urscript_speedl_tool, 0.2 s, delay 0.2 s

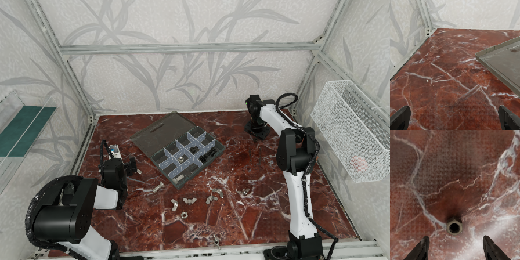R 301 773 652, 21 95 21, 73 -1 -68, 57. L -330 735 489, -32 35 88, 95 7 31, 93. Camera 816, 0 74 67, 100 0 0

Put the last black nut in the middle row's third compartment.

speedl(in_tool([-0.001, 0.002, 0.027, -0.01, -0.01, 0.01]), a=5) # right
rq_move(94) # right
speedl(in_tool([0.000, 0.000, 0.000, 0.00, 0.00, 0.00]), a=5) # left
rq_move(0) # left
